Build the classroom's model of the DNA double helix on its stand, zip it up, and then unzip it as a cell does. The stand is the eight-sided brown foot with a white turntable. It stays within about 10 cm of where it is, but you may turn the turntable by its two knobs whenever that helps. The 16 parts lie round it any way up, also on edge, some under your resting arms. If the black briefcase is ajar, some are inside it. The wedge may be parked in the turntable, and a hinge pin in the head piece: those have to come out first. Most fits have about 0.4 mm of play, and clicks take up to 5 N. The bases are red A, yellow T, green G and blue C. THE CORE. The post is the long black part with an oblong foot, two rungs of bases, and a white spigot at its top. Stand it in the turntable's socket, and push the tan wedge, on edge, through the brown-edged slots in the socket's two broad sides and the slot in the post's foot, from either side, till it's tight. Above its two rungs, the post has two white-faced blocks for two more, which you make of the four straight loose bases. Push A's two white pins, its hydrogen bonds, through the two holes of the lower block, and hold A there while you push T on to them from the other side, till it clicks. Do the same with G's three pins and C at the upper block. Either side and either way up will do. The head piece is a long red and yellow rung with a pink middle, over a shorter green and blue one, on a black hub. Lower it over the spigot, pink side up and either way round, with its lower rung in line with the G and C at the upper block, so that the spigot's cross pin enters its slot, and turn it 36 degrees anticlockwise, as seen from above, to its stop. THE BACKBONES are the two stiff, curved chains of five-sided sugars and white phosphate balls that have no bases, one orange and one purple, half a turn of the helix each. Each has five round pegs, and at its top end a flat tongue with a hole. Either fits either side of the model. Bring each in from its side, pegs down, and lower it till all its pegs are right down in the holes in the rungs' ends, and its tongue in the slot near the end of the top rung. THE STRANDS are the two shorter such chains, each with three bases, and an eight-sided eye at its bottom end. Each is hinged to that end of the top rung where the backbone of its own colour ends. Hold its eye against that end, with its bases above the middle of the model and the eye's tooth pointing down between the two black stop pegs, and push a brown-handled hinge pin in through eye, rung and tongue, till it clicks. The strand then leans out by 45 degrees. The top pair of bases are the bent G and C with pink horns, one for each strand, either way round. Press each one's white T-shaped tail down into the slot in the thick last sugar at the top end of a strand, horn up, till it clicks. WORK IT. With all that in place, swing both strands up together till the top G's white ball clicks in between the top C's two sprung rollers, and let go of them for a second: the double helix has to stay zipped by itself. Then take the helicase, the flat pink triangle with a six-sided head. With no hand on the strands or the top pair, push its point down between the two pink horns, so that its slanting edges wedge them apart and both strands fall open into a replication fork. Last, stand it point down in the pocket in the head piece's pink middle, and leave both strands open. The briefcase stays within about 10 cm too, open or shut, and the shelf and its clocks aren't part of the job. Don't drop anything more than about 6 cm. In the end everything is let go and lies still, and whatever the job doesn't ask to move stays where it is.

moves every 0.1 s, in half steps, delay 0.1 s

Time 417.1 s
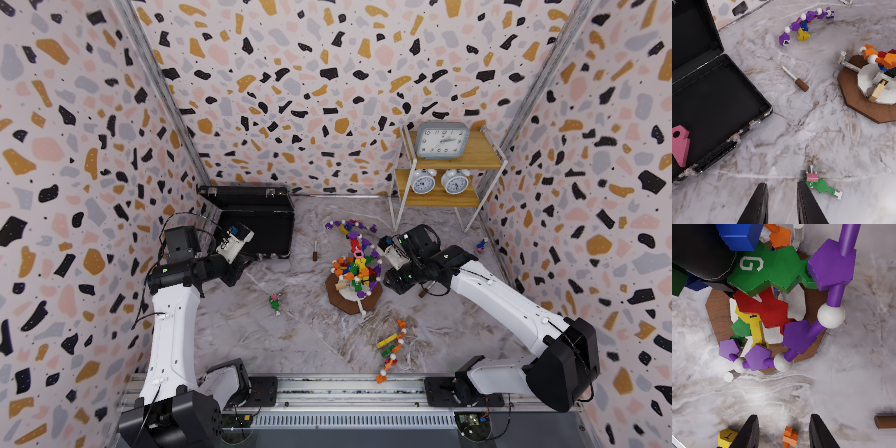C551 R542681347466590528577509563029 L444662352542565563579507440020

R483454493516482502500 L508496473494498489500
R482452497518482503500 L515500482494502489500
R480452497518482505500 L514498486495502491500
R480454499518482505500 L514498486497502492500
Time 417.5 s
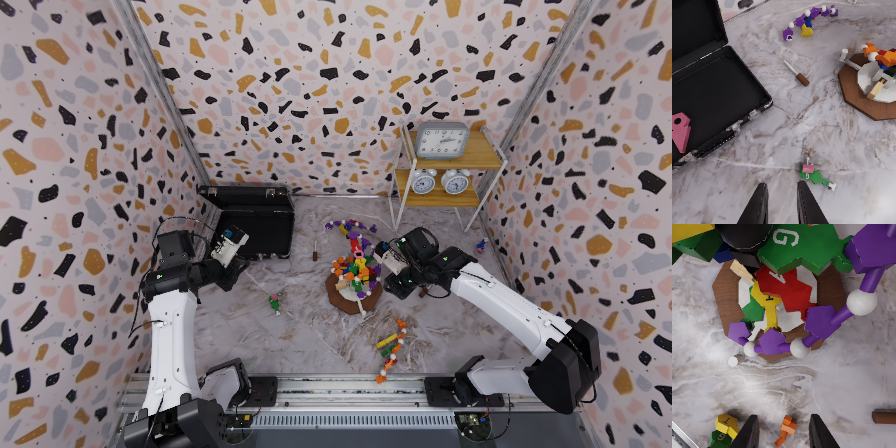C551 R542682344468591525571506570029 L443661349541566563581504442020

R480454499518484505500 L514498488497502492500
R480456499518484505500 L512496490499502494500
R482456499516484504500 L507498493
R484458498516480502500 L505500495
